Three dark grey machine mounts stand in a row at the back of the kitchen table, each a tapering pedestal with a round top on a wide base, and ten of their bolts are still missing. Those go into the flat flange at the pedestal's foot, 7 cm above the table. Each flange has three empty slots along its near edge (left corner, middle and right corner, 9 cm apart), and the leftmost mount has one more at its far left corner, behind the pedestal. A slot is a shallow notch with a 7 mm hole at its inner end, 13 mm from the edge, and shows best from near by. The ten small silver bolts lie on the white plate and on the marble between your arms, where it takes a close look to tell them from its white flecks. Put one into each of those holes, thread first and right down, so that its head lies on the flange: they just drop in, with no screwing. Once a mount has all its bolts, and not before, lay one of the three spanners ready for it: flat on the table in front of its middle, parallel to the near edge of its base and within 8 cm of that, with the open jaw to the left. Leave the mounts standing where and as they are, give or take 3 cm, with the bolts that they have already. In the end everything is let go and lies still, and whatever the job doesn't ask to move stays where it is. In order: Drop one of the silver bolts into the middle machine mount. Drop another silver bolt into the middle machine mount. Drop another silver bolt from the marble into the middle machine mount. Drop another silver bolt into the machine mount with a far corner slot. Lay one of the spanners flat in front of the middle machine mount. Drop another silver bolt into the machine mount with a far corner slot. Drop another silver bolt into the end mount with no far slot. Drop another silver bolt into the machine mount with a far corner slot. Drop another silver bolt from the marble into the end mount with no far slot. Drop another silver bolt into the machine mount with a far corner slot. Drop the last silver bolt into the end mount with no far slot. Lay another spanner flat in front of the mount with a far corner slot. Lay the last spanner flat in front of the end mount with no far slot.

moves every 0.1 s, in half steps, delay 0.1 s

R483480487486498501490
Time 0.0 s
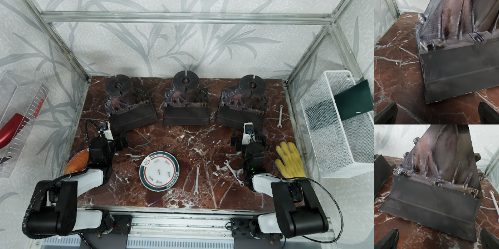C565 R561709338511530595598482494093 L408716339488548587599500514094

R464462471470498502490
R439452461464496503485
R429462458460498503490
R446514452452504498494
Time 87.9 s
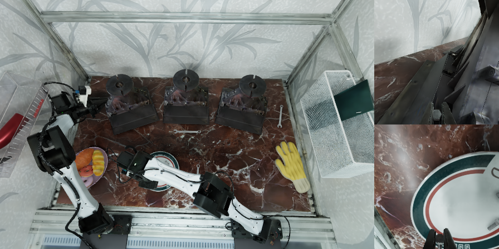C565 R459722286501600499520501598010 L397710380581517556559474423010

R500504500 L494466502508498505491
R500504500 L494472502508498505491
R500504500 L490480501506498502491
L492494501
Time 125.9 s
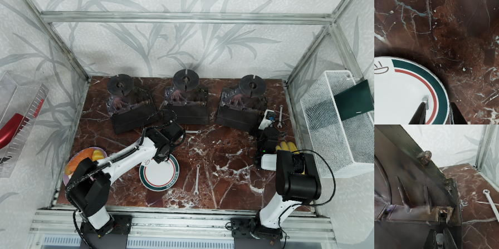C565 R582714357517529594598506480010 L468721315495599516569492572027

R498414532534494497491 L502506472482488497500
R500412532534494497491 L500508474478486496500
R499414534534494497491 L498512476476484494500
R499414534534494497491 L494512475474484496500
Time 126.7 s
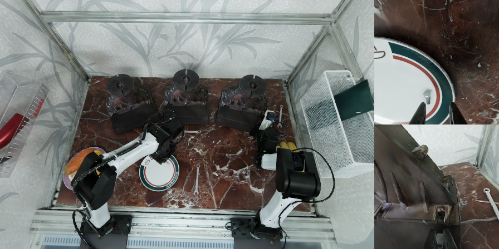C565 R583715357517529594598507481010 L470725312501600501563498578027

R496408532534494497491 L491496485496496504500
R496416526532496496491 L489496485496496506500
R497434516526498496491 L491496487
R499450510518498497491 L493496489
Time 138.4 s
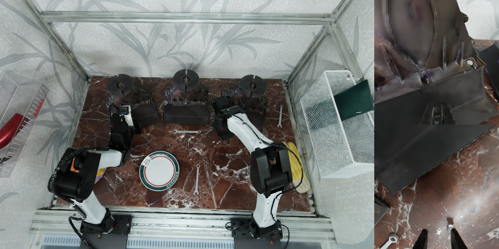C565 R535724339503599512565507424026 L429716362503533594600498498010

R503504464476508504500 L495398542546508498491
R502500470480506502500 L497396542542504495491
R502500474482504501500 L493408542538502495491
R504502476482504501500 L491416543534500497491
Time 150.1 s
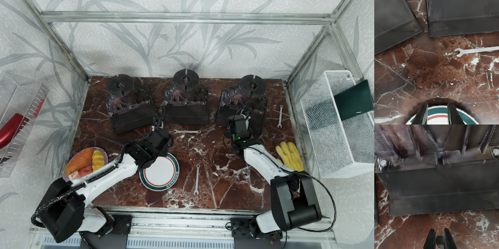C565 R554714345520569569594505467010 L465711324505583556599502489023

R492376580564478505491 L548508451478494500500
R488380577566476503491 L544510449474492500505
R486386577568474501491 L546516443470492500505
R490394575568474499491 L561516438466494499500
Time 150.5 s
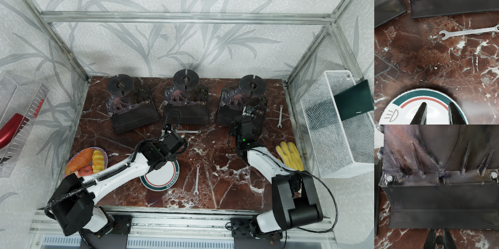C565 R557711350517559579597506475010 L474712317502589546599503489027

R489398569560478501491 L548514446474496498500
R485392569564476501491 L546516443470496500500
R485388567568474499491 L547518441468494500500
R489392565570472497491 L559518440464494499500
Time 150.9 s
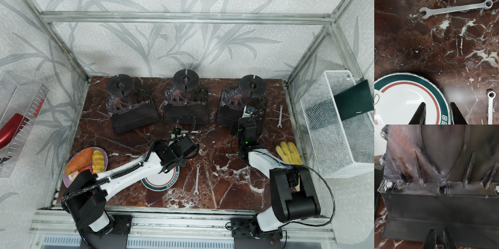C565 R559713354513551585598505482010 L483714310501594534599503489027

R489396559571472495491 L566522429460496501500
R484386557575470494491 L564524423456496503500
R480376553575470494491 L553522430460494503500
R482374555568474497491 L543526433460494505500
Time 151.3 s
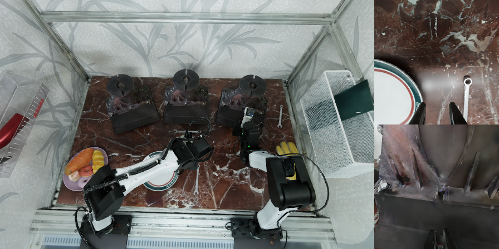C565 R561717357508541591599503490010 L496718302502598518599501487027

R486374555564480499491 L535524438462494505500
R488376553558482500491 L532522446463494505500
R488380549554484500491 L524518452468496504500
R488376549552486502491 L515518457470496504500
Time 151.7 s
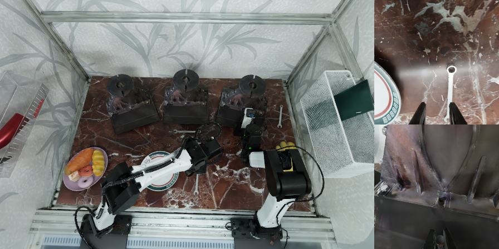C565 R562718360504535593600502495010 L502721296500600503599501488027

R486374547550488502491 L511516461472496504500
R487376545548488502491 L509516467476496504500
R487380543546488501491 L506516470478496504500
R489384541546490501491 L506516470480498502500
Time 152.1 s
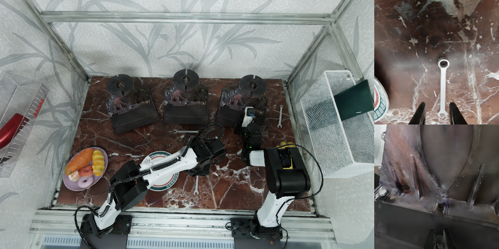C565 R563717361503533594600502496010 L504723293499600493599501488027

R489386541544490501491 L506514472480498502500
R489386541544490501491 L508514475480498502500
R489384539544490501491 L506512478482498503500
R487384537544490501491 L502508480486498503500
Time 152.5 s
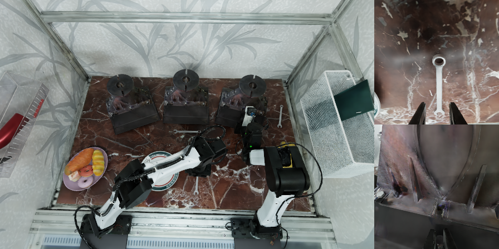C565 R563717362504533594600502495010 L506725292499599487599500489027

R485386535544490501491 L495504482490498503500
R485386535544488503491 L495500484492498501500
R485386535544488503491 L497500488494498502500
R488392531542490501491 L497500488494498502500
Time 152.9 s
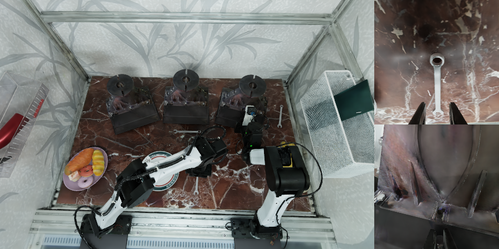C565 R562715364501529596600503498010 L506726291498599485599500489027

R490408521536494501491 L497502488494498502500
R493428512528496500491 L497502492
R497442508522498502491 L498502494
R498452504518500501491 L498502498
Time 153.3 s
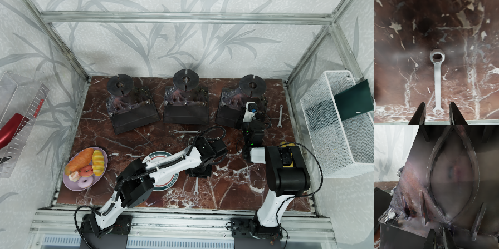C565 R561708367498520598600503501010 L505726290498599483599500489027

R500462504514502501491
R502474502508502501491
R504488500
hold
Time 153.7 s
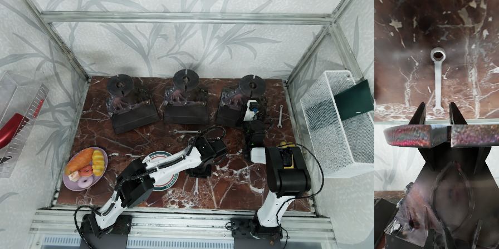C565 R561703367498513599600504501010 L505726290498598483599500490027

R502506500
R500508500
R500508500
R502508500
R502508498
R502508498
R502508498
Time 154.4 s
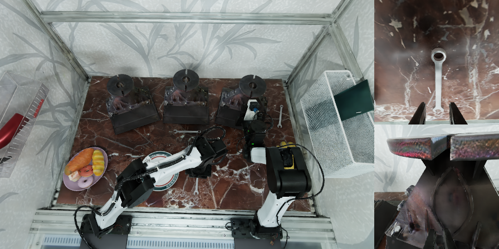C565 R561703367498513599600504501010 L505726290498598482599501490027

R502508498
R502506498
hold
hold
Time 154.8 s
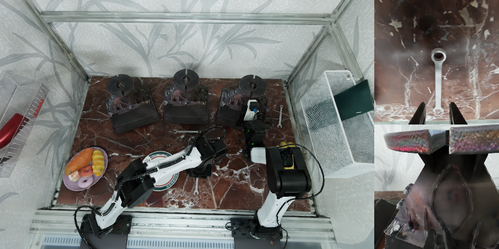C565 R561703367499514599600503501010 L505726290498598482599501490027

R506506504 L501510490
R509508509 L501516482
R507508511 L500520478
R507516511 L503520484
R504528506 L508514497
R502538504 L510512503504500494500
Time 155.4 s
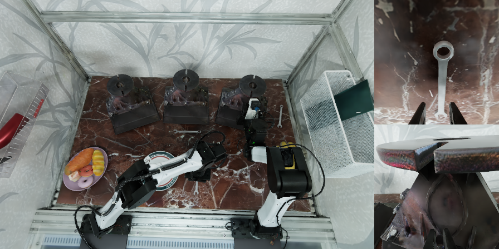C565 R563702368500513599600503500010 L504730286495598481599503489027

R500536504 L510508505504500494500
R498532504 L506512502
R498526504 L504516502
R498528504 L502520500
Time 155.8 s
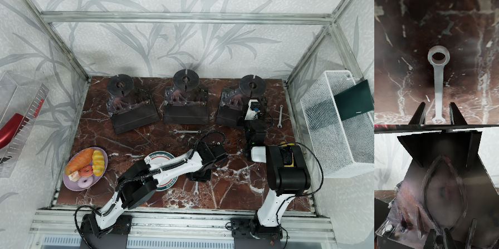C565 R563705368500515599600503499010 L505732287497598482599501489027

R498526502 L504516500
R498520502 L504510500
R498512502 L504506502
R498512502 L502506500
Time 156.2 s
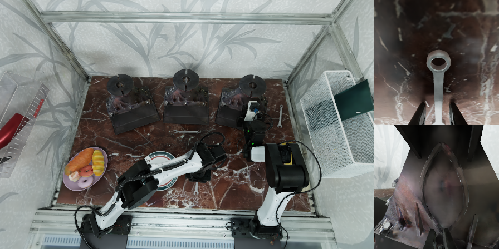C565 R563707368500515599600503499010 L505733287497598482599501489027

R498514502 L502506500
R498514502 L500506500
R496508502
R496504500
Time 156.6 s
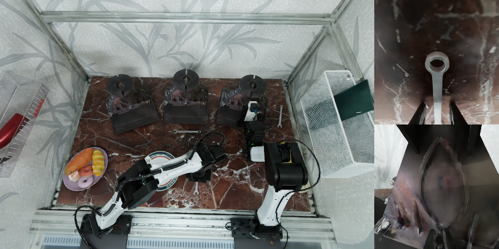C565 R564708369500514599600504500010 L505733287498598482599501489027

R496504500
R498504500
R498504500
R498504500
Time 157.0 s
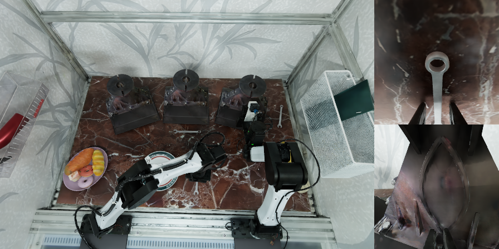C565 R563708369499514599600504501010 L505733287498598482599501489027

R500504500
R500504500
R500504500
R500504500
R500504500
R498506500 L500502500500500500487
R494508502 L500502500500500500487
R492508501 L496500502500500502478
R492508501 L496500502500500502485
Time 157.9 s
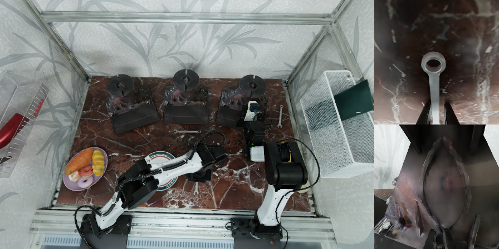C565 R563708369499513599600504501010 L506733287499598482599499489008

R496508502 L494502502500500502493
R494510502 L496500502500500502493
R498506502 L494500500500500502493
R502506502 L496502500
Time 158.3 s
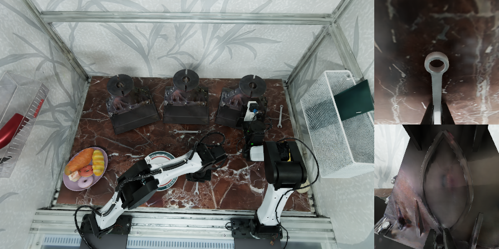C565 R563709369499514599600504501010 L506733287499598482599499490008

R506506502 L496502500
R508506503 L496500500
R508508503 L496500500
R504508504 L496500500
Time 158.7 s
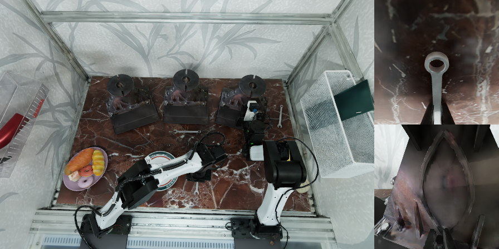C565 R563709370498513599600504501010 L506733287499598482599499490008

R504514500 L496500500
R502518498
R502512496
R502502498
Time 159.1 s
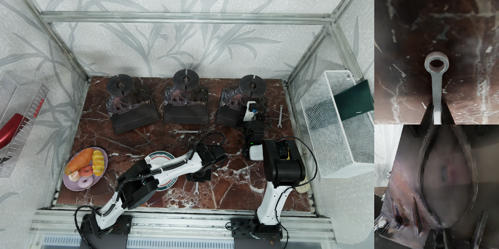C565 R563712370498515599600504501010 L506733287499598482599499490008

R502498498
R502496498
R502496498
R502496498
R502496498
R502496498
R502496498
R502496498
R502498498
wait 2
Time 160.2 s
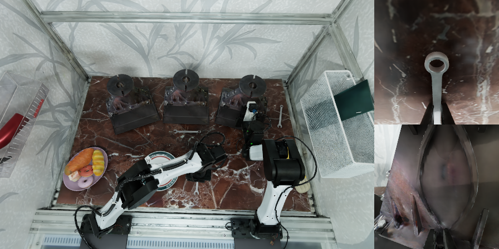C565 R563711370498514599600504501010 L506733287499598482599500490008

hold
hold
hold
R500502498500500500514 L498478500
R500500498500500500509 L498456500
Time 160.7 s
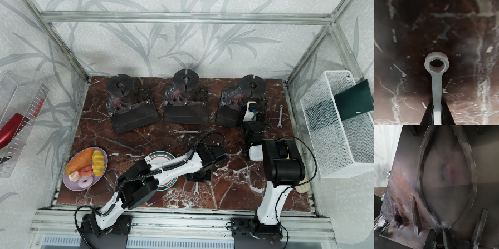C565 R563711370498514599600504501011 L505733287497598482599501489008

R500496496500500500507 L484446521500514500492
R500492496 L480438547503526492492
R500490498 L490446547503526486492
R501480490 L476452558503528484492
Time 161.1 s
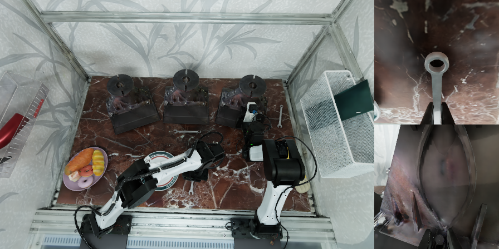C565 R563712369499515599600504501019 L498730289489597480598508482008

R499468484 L471452560503532482492
R500464480 L472450558506534480492
R508460473496502500500 L463448561506534480492
R515460465490504499500 L459448563507536481492
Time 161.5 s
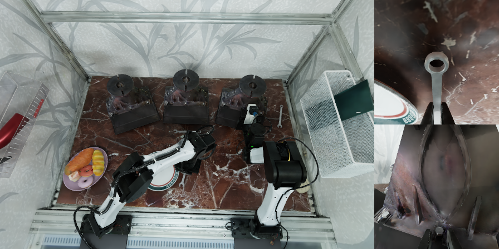C565 R563711366499516599600504501019 L489729296485597479595508469008

R521466457484506499500 L459450565508536479492
R537480457476508498500 L455454569507536481492
R549498458470510496500 L453456571507538481492
R561514457464510495500 L452458573507538481492
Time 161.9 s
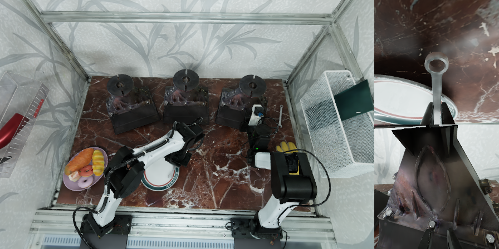C565 R569705360503522597600503496019 L478727305484596479590506456008

R543520465470506496500 L472460554509530481492
R538524471468504498500 L472460554509530481492
R536526473466502497500 L470462558511532481492
R546522473462502497500 L459462567511534481492
